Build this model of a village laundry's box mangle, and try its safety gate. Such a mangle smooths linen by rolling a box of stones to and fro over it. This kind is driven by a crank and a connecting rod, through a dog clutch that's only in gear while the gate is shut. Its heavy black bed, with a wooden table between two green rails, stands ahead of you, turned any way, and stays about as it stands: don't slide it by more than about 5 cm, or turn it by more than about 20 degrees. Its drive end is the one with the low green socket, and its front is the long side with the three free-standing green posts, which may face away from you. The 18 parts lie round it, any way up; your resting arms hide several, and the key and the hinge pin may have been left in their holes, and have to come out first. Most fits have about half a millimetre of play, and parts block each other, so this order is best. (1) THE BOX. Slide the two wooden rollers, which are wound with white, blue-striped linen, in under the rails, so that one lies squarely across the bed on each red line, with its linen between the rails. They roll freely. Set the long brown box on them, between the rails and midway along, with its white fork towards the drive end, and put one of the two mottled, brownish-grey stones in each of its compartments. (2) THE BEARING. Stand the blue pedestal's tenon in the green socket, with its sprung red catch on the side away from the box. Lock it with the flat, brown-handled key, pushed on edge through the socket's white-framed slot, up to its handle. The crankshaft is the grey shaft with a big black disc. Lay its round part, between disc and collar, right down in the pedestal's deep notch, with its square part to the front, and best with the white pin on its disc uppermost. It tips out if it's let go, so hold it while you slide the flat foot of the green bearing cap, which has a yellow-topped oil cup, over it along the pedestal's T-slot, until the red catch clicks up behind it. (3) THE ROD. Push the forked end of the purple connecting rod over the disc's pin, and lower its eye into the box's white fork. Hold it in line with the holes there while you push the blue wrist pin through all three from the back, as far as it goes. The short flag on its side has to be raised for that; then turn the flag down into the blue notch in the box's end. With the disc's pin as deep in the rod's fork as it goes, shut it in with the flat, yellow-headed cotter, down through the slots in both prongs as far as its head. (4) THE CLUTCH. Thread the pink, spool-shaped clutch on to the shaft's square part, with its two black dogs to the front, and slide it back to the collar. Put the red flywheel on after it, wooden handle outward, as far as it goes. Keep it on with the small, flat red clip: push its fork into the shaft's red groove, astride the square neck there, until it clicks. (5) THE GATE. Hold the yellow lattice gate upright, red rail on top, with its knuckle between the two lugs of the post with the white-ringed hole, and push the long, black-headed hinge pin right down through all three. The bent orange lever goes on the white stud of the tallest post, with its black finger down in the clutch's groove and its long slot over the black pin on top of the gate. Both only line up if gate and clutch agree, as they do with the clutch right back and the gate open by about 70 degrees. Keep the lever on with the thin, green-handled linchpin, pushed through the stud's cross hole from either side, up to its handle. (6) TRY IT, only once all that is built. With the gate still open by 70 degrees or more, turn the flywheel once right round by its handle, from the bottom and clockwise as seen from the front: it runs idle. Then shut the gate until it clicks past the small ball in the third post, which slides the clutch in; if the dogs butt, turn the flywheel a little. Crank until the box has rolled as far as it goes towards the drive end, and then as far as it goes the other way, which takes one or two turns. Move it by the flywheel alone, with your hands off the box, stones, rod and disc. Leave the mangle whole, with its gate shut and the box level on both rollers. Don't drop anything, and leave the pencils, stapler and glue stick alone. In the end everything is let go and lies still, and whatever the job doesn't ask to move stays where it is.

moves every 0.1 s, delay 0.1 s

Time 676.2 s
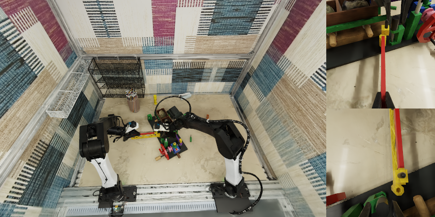C551 R497702359440580494491501600026 L460703359585552509512498401006

hold
R500499500500500500473
R500499500500500500473
R500499499500499500486
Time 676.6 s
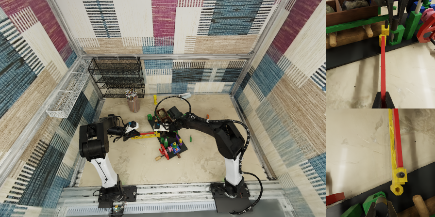C551 R497702359440580494491501600014 L460703359585552509512498401006

R500499499500499500486
R500499499500499500486
R501496498
R502493497499500499490
R502489497
R502485498
R502482498
R502479497
R502478497
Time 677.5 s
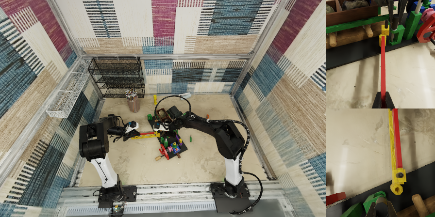C551 R497701359441580493491502600014 L460703359585552509512498401006

R502476497
R502474497
R502473497
R501471498
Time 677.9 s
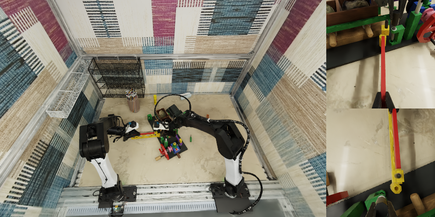C551 R497699359441581493491503600014 L460703359585552509512498401006

R501469499502499502490
R501472499
R501476498
R501479498
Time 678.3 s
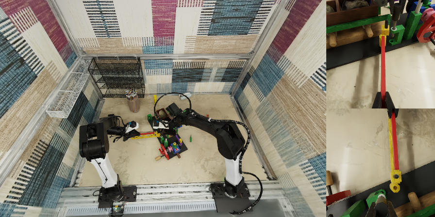C551 R497696359442581493491503600014 L460703359585552509512498401006

R501479499
R501479499
R501480498
R501482498
R500488499
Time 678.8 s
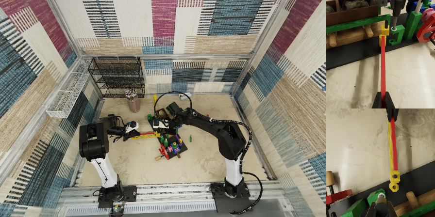C551 R497692359440580494491501600014 L460703359585552509512498401006

R500496499
hold
R499503501
R499503501
